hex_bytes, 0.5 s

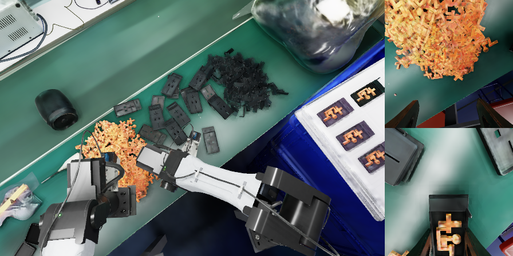R -26 766 91, 6 98 17, 94 0 -35, 40. L -194 662 5, 0 99 15, 100 -1 4, 73. Camera 779, 0 96 28, 100 0 0

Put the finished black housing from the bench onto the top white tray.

8668146297F3808803A6280080080080080080032D
